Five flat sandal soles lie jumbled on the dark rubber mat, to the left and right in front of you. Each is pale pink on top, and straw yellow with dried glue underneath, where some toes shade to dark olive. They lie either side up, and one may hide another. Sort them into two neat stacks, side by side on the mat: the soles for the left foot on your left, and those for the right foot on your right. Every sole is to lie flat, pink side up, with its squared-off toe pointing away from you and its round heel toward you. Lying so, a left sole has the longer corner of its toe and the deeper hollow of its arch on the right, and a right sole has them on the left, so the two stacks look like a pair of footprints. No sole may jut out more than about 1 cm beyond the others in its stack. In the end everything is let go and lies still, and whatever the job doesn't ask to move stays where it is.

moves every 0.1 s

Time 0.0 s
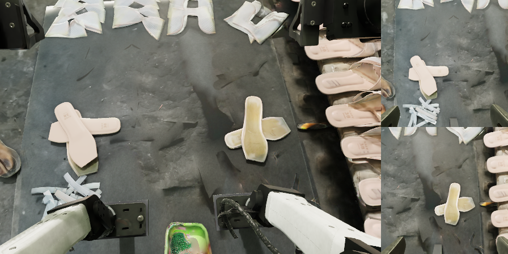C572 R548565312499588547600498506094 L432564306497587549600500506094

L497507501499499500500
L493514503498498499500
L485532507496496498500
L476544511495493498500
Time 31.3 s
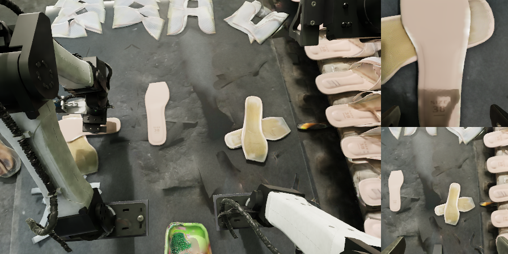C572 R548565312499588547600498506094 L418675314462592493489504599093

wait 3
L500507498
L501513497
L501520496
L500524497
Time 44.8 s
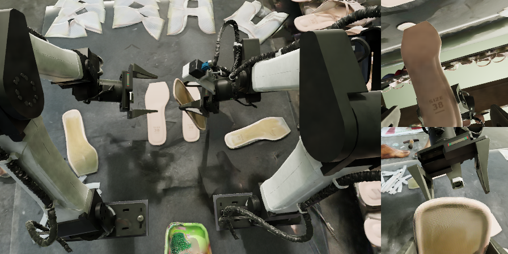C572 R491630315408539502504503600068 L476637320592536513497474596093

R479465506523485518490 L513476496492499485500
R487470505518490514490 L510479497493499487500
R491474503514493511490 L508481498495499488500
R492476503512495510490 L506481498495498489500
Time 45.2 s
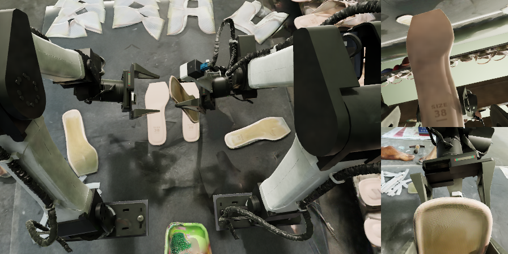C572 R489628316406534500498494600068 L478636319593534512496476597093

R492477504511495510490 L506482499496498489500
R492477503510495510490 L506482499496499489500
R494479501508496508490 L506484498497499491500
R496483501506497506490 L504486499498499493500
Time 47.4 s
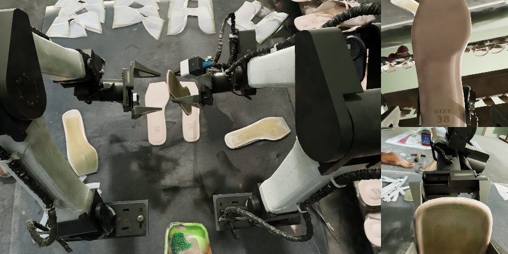C572 R487622317403526499494484599068 L479631319596525511493482598093

L517495498499504498500
L522493498499503498500
L522492500
L517492502
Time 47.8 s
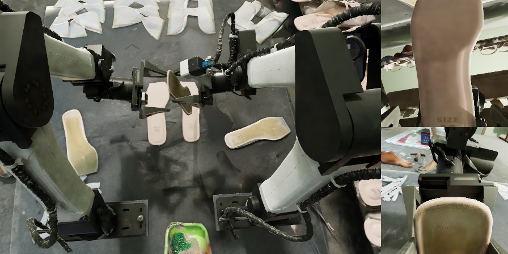C572 R487622317404526499494484599068 L486629318596526507498481598093

L514494503499498498500
L511497504499498498500
L509498503499498498500
L506499501499498498500
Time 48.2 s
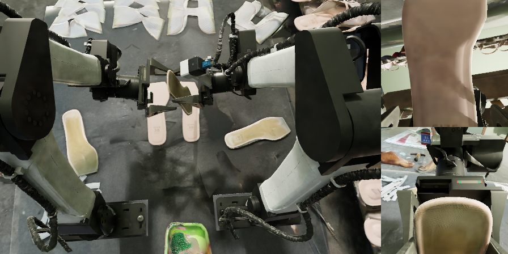C572 R487622317404526499494484599068 L490628318596525507498481598093

L505499501
L503500500
hold
hold
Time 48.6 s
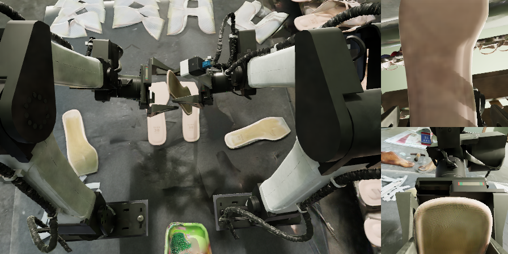C572 R487622317404526499494484599068 L491628319597525508497482598093

hold
L500501498
hold
hold
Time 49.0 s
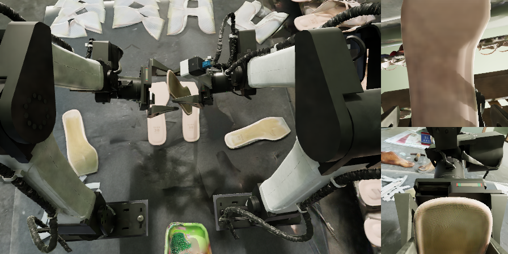C572 R487622317404526499494484599068 L491628318597525508496483598093

hold
hold
hold
hold
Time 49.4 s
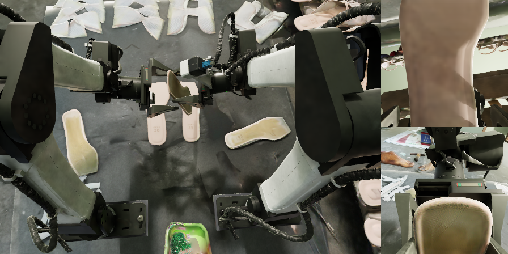C572 R487622317404526499494484599068 L491628318597525509496482598093

L500499499499500500466
L500499499499500500466
L500500499499500500483
L500499500500500500487
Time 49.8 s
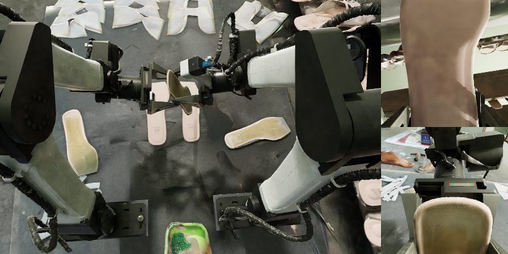C572 R487622317404526499495484599068 L491628318597524508496482598074

L500499500500500500487
L500499500500500500487
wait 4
R500500499500500500526
R500500499500500500526
R500500500500500500518
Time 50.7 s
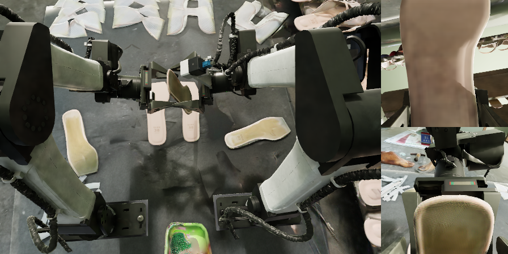C572 R487622317404526499495484599093 L491628318597524509496481598074

hold
L500503499
L500503499
R505499500500501500500 L500503500
R510497500500502500500 L500503499
R522496499498507500500 L496503499
R533494500497511499500 L493504500500499501490
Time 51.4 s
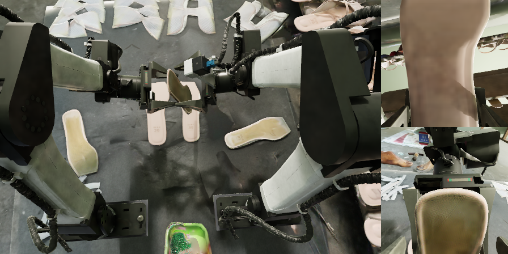C572 R491621317404527503499484599093 L491627318597524509496481598074

R538502497489518497500 L489506500504500506490
R538512495481523494500 L485507500508501511490
R535525493471529492500 L483509502515504519490
R534532499467534490500 L483509504521508526490
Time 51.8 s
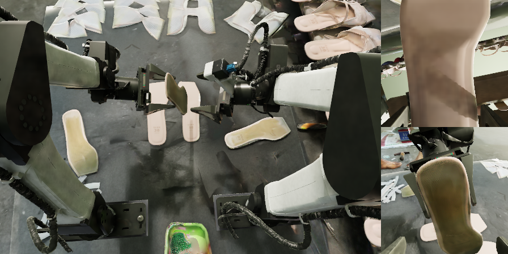C572 R502624313408534519521504598093 L489629318595531508500474597074

R534534504466538489500 L484508503525511532490
R536534508466542488500 L483508502527514535490
R537534510468544488500 L483513500527515536490
R539534510469546488500 L483518500527517537490
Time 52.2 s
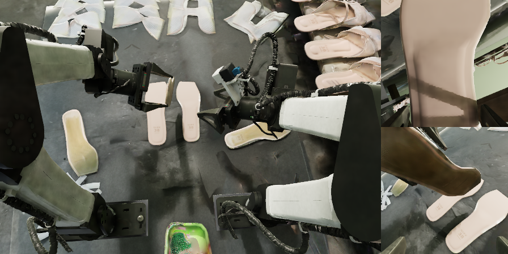C572 R511635311423554534556532576093 L485631318584554509521453586074

R540534510471548489500 L483524501526517538490
R542533510473550488500 L481528502526517539490
R543532509475552488500 L479533502527518539490
R543531509477552488500 L477538503527518539490
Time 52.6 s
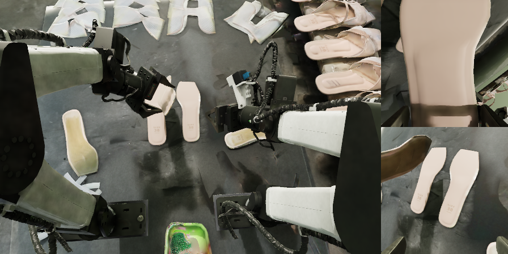C572 R521645310448574542585541532093 L483638315565575510550448569074

R543531508479553488500 L476542509529518539490
R544531507480554487500 L476542515531519540490
R545534505481555486500 L475542520533519540490
R546535502482556486500 L475542523533519540490
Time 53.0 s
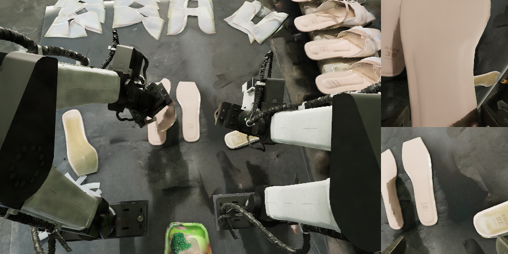C572 R531656307477590538592532480093 L480651312542589517578455544073

R547533505486558485500 L474544525532518540490
R548529510489558484500 L473547525531518540490
R548528510491559483500 L473546525530517540490
R549529506492559482500 L473543526530516539490
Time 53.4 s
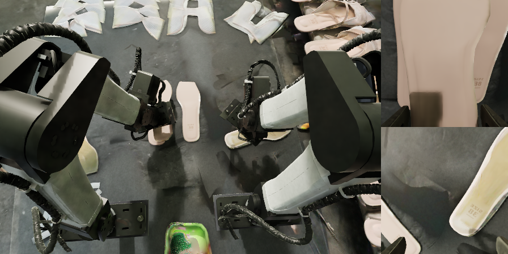C572 R542666308506596527571515432093 L476667311518594529595476518073

R545531499493554482500 L476536527528512533490
R540533492493548483500 L478530527526509527490
R531527489495535486500 L482518527522504519490
R524521490498524488500 L485509525518501513490
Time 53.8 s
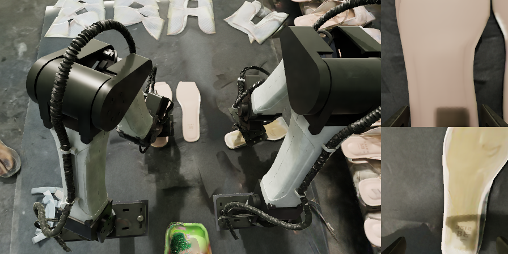C572 R550675307523596513539503408093 L473680312505591540600493504073

R518511493499514491500 L488500523515500510490
R514507497500509492500 L489497519512499509490
R512503501501506493500 L488498513509498509490
R512503501501505493500 L488500510507498508490
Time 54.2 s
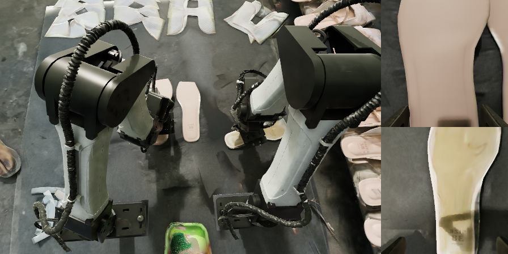C572 R551676305526596510533501406093 L473679315505589546600493502073

R511503501501504493500 L488501508506498508490
R511503501500504493500 L488502507505498508490
R510503502501503494500 L489501506504498508490
R507501503501502496500 L491499506504498506490
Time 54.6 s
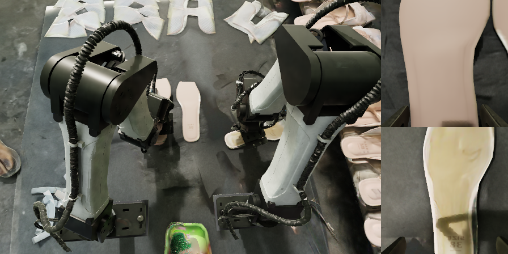C572 R553677305530595509531499405093 L471680316501588548600498503073

R504500502 L494498505503499504490
R502500501 L496498504502499502490
L498500501
hold
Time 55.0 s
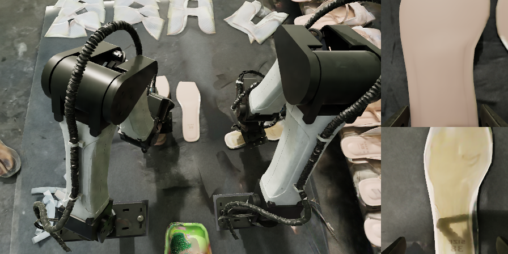C572 R554677306532594510530500405093 L470679317498586551600501503073

hold
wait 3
R500507499 L500506498
R500513497 L500513497
R499519496 L500514497
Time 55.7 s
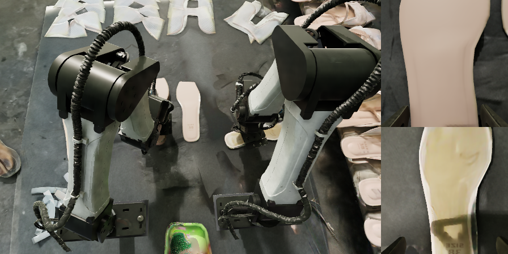C572 R554680305532594508529498404093 L469682315497587549600501503073

R499520497 L501509500
R499517499 L503502505503500499490
R499514500503500501500 L504499507504500499490
R499510502503500501500 L503500505503500499490
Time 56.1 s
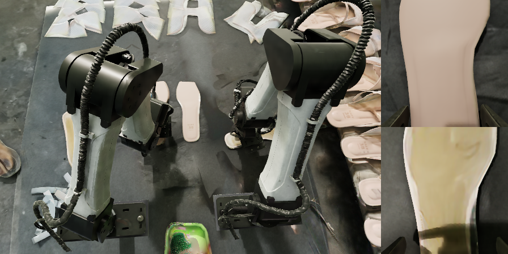C572 R554686303532594508529498404093 L469684314497587549600501503073

R499507501 L502501504
R499505500 L502500504
R498504499 L502499504
R498504498 L502499504
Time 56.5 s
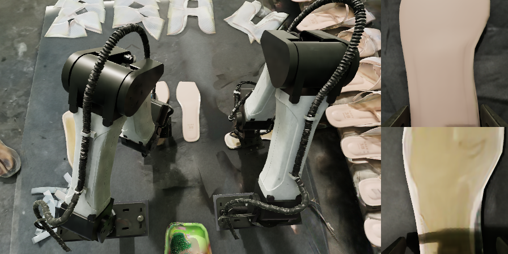C572 R554688304532594510529500404093 L469685315497587550600501503073

R498503498 L502499504
R498502498 L502499503
R498502497 L502499503
R498502497 L501499502
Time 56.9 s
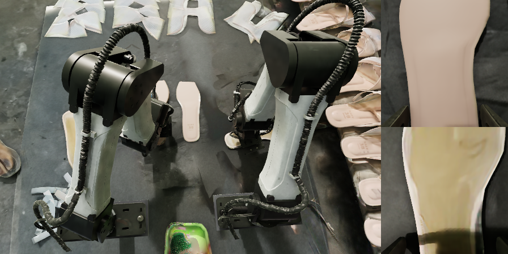C572 R554688304532594510529500404093 L470685315498586551600501503073

R498502497
R498502496
R498502496
R498502496
R498502496
R498502496
R498502496
R498502496
R498502496
R498502496
R498502496499500501464 L501500500500500500522
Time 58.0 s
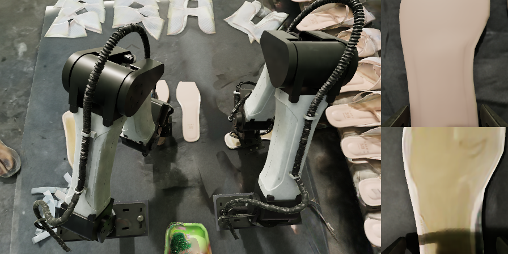C572 R554688304533594510529500404084 L470684315498586551600501503076

R498502496499500501464 L500500500500500500522
R498502496499500501482 L500500500500500500515
R498502496499500501486
R498502496499500501486
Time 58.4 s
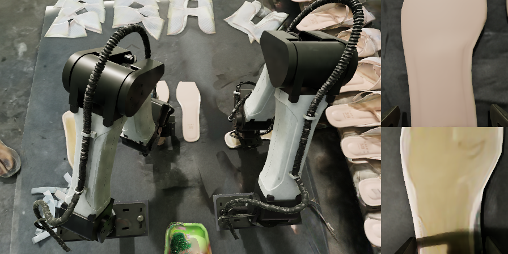C572 R555688304533594510529500404071 L470684316498586551600501503093

R498502496499500501486
R498502496 L500497500
R498502496 L500493500
R498497496 L500484500
R498492496 L500475500
R498479496 L500465499498499497500
R497466497 L499462495496497494500
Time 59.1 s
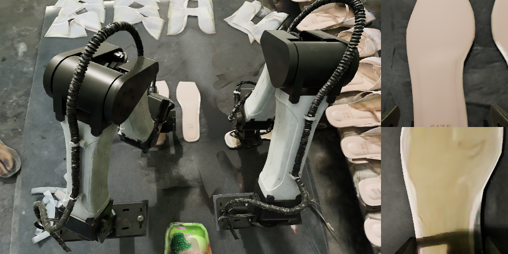C572 R554686304533594511529501404071 L471676319499584555600499503093

R493453500502500505490 L498466489492495486500
R488449499503500508490 L498471483488493478500
R477450498505500515490 L498476480484490469500
R468453496507499521490 L503477479483490463500
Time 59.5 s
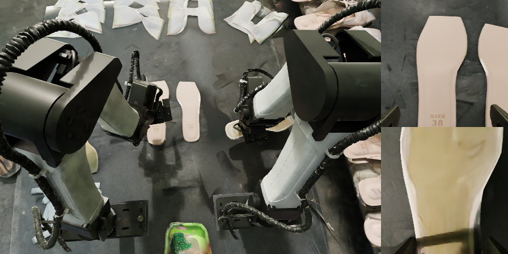C572 R551670308525595520528513405071 L469665321509584553597481513093

R458454496509498528490 L509477478482490459500
R451454498510497532490 L513476477482491456500
R446455501511496536490 L516474477482492455500
R443456502512494538490 L518470478482493454500
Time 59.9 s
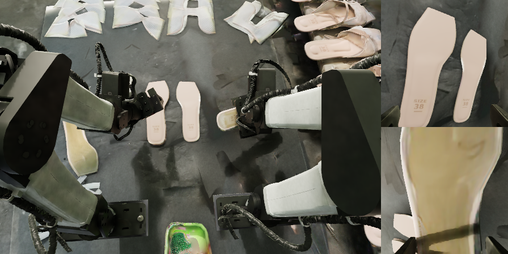C572 R539656311498594535524535409071 L468658319533582547582450529093

R441460502511492539490 L519466480483493453500
R439462503511489540490 L519462483484493453500
R438465506512487540490 L519458487485494452500
R437465511514485540490 L519455489486494452500
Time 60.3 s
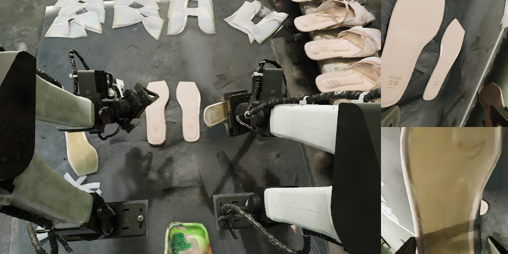C572 R524648312464584540515548414071 L469651316558570543553429546093

R437465516517483540490 L518451492487495452500
R436467519518480540490 L517449492488495452500
R436471517518477539490 L518450493489497454500
R435469517519475539490 L518451494490499457500
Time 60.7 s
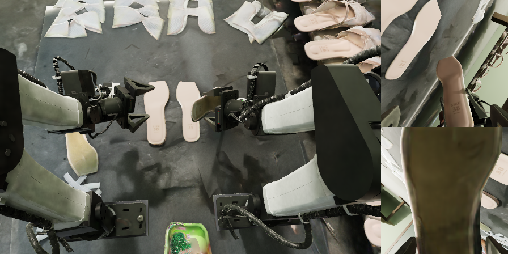C572 R508647315433564539507557418071 L472641317576549543518420558093

R438464518520475536490 L521459493492503464500
R442459522522474534490 L522467490493505470500
R453455523523478528490 L521478489494507478500
R464458517520481523490 L520485488495508484500
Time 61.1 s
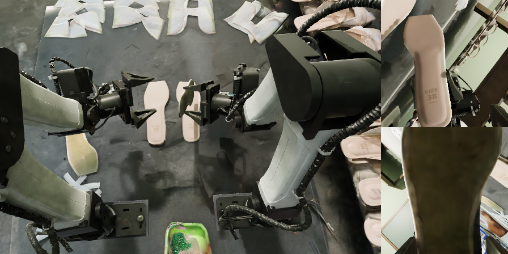C572 R494645320413540531504566425071 L475634318584533543500421561093

R477464507516486516490 L516488488497508489500
R484471502512489511490 L512490488498506491500
R488476500510492508490 L508492489498505492500
R490480499509493506490 L507492489498505492500
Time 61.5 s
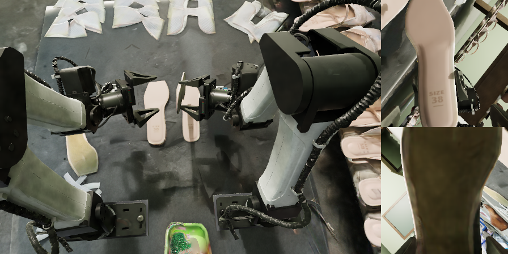C572 R491641322409531529502570429071 L477633318585531541499421561093

R491482499508493505490 L508493488498505492500
R491483499507493505490 L508494488498506493500
R493485499507494504490 L507495489498505494500
R495488500506496503490 L505496491498504495500
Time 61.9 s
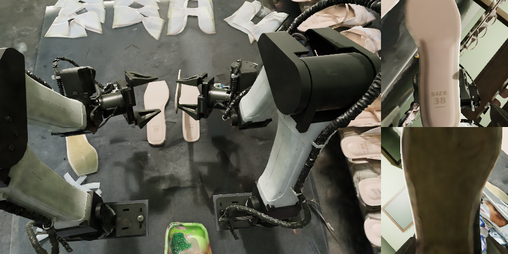C572 R490638321407527526503573432071 L478631317588528539498421562093

R498492500504498502490 L503498493498503496500
R499495501 L502500495498502498500
R500497501 L501501497
L500502499
